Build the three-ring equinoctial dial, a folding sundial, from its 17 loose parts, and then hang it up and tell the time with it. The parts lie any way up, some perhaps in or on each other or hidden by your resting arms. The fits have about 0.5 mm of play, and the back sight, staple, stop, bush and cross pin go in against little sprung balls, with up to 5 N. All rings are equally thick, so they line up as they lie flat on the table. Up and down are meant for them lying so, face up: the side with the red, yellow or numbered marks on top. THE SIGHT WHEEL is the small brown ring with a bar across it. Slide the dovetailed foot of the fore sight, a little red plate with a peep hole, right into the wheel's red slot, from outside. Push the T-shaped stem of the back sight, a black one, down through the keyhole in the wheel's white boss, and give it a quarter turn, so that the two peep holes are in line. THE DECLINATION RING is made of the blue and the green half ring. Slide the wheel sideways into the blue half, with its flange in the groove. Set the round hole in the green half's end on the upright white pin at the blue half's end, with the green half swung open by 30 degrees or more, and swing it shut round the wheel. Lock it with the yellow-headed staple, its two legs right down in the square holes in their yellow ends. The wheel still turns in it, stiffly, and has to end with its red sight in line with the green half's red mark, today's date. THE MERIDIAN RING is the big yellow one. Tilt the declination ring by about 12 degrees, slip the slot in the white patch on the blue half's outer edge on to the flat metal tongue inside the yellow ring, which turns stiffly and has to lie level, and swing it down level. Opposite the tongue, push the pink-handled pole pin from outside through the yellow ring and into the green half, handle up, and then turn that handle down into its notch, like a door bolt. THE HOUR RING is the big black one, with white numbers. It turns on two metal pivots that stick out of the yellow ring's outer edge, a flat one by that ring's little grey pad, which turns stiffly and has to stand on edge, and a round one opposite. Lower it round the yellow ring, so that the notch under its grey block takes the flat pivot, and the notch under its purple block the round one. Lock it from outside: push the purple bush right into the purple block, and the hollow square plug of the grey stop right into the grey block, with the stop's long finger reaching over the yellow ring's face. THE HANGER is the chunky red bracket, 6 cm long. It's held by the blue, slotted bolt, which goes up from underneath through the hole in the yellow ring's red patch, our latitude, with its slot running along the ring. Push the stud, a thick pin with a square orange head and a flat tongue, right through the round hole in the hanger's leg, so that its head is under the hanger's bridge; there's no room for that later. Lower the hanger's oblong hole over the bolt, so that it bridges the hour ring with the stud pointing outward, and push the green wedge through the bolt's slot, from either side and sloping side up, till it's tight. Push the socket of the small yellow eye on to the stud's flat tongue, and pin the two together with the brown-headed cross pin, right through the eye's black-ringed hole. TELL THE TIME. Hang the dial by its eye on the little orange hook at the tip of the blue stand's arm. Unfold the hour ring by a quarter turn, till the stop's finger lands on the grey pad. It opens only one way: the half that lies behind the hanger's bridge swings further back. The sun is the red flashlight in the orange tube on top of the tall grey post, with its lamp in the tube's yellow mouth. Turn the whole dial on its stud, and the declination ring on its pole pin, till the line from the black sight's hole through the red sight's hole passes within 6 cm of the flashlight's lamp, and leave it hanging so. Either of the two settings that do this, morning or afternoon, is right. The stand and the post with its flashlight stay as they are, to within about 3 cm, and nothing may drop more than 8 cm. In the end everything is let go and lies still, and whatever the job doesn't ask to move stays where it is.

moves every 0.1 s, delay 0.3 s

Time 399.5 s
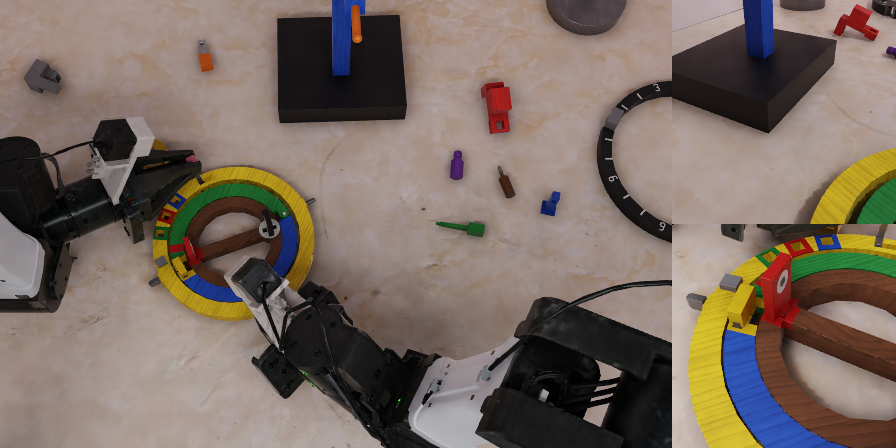C567 R478705311435550557566500575000 L462701351584518551552500415011

R503508498498500497500 L502499497
R503508498498500497500 L502500497
R503508498498500497500 L501501498
R503508498498500497500
R503508498498500497500
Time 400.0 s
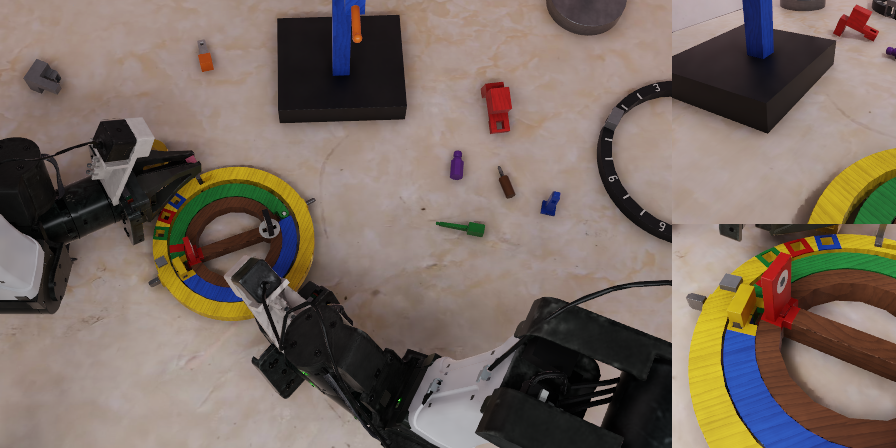C567 R478705311435550557566500575000 L462701351584518551552500415011

R504508498498500497500
R503508498498500497500
R503508497498500497500
R503508498498500497500
R504508498498500497500
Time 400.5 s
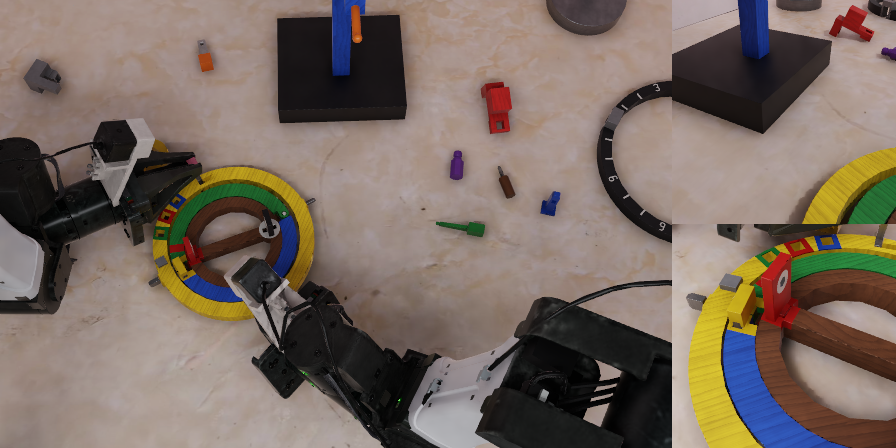C567 R478705311435550557566500575000 L462701350585518550551499414011

R504508498498500497500 L498500501500498500490
R503508498498500497500 L495500502
R503508498498500497500 L495500501
R503508498498500497500 L494500501500497500490
R503508498498500497500 L494500501500497500490
R503508498498500497500 L495500501500497500490
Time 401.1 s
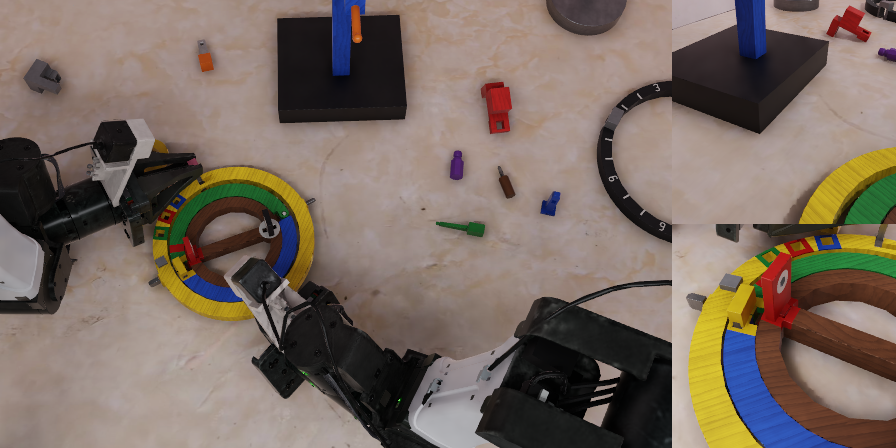C567 R478705311435550557566500575000 L462701350585518550551499414011

R503508498498500497500 L495500501500497501490
R504508498498500497500 L495500501501497501490
R503508498498500497500 L495500501501497501490
R503508498498500497500 L496500501
R503508498498500497500 L497500502
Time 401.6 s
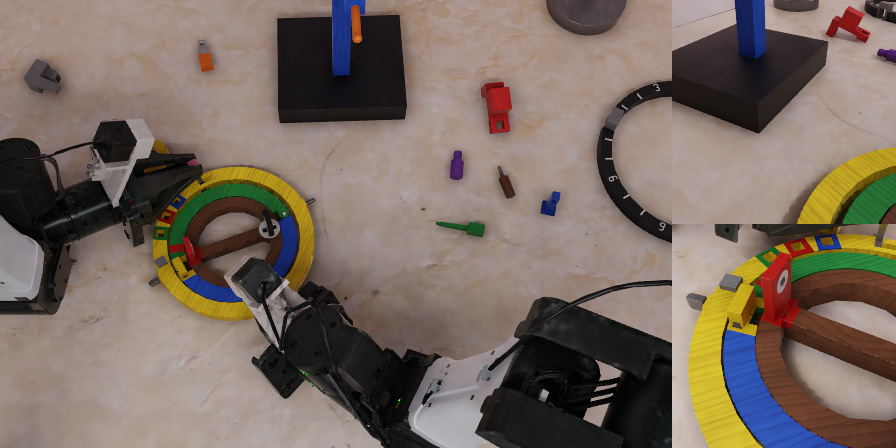C567 R478705311435550557566500575000 L462701350585518550551498414011

R504508498498500497500 L497500502
R503508498498500497500 L497500502
R503508498498500497500 L498500502
R504508498498500497500 L498500502
